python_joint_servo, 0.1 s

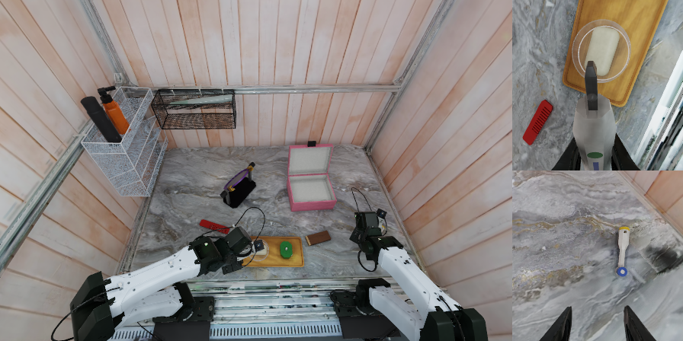R joints 2 52 23 -31 27 32, 215 -371 72, 45 -43 -78, -62 -78 8, 48. L joints -57 61 40 -47 -10 21, 152 127 100, 34 -21 -92, -92 -27 -28, 26. Camera -115 59 895, 63 -1 -78, -3 -100 -1
right.servo_j([0.040, 0.915, 0.400, -0.540, 0.469, 0.565])
right.gripper.move(0.048)
left.servo_j([-0.993, 1.066, 0.690, -0.815, -0.180, 0.369])
left.gripper.move(0.026)

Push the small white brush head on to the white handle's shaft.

right.servo_j([-0.145, 0.939, 0.332, -0.302, 0.383, 0.425])
right.gripper.move(0.047)
left.servo_j([-1.069, 1.043, 0.685, -0.689, -0.258, 0.207])
left.gripper.move(0.000)
